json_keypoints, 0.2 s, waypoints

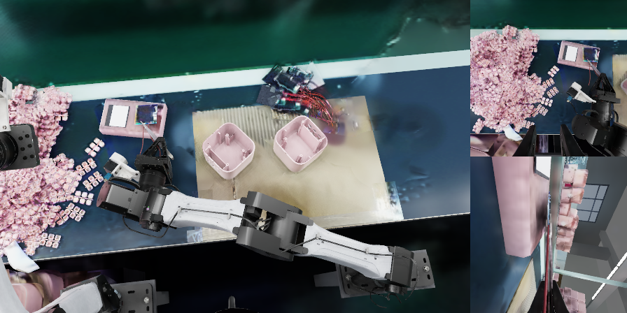R 349 169 56, 96 -20 -21, 22 3 97, 7. L 277 359 310, 46 2 -89, 1 -100 -2, 26. Camera 1 29 958, 31 -3 -95, -11 -99 0
{"right": {"points": [234.7, 192.9, 81.6, 346.4, 168.4, 42.8, 352.4, 169.1, 69.0]}, "left": {"points": [221.5, 356.3, 416.6, 276.9, 335.7, 309.6, 276.5, 381.8, 310.5]}}

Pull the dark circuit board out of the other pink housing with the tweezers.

{"right": {"points": [234.8, 193.1, 79.7, 347.2, 168.6, 44.2, 351.7, 169.1, 63.7]}, "left": {"points": [221.2, 356.8, 416.6, 276.7, 335.9, 309.8, 276.3, 381.7, 310.4]}}
